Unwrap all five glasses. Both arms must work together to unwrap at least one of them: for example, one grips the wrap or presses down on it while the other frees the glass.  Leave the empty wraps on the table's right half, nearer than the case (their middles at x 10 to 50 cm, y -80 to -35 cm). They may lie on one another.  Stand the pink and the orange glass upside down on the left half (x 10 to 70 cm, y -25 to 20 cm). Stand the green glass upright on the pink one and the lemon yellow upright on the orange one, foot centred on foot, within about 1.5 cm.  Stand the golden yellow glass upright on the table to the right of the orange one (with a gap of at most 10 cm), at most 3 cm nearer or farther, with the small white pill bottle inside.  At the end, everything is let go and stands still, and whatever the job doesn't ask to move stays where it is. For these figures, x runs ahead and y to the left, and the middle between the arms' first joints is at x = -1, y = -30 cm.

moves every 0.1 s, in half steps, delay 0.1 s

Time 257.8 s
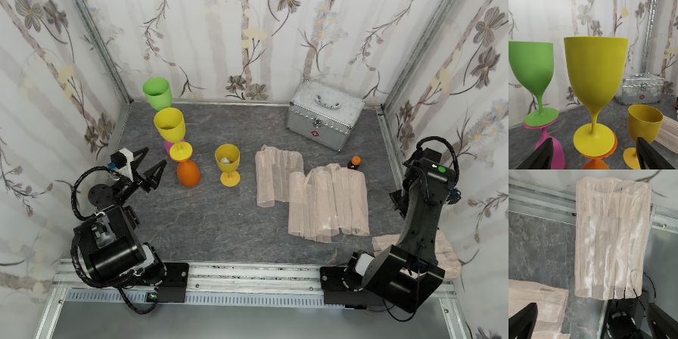C558 R616694327534593489515483403093 L433679373561489579579498439075

R511502496497504498500
R508502496
R508502496
R506502495
R505502496
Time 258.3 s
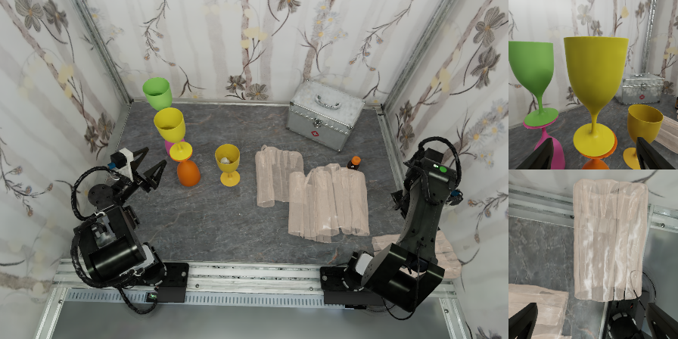C558 R617694326535593488514482402093 L433679373561489579579498439075

R504502498
hold
hold
hold
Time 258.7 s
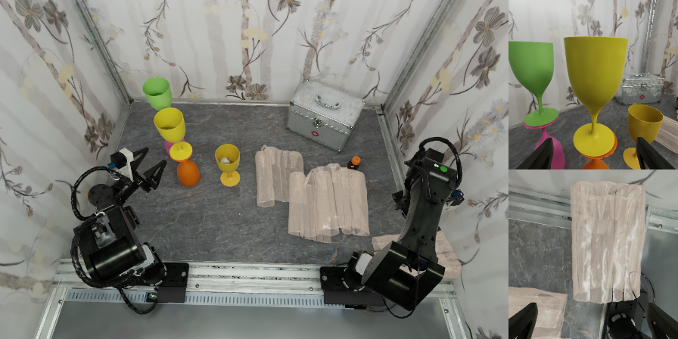C558 R618694326535593487513481403093 L433679373561489579579498439075

hold
R500510500499500502491
R500518500496502502491
R499540502492502504495
R497560500488502506500
R496574502485502506500
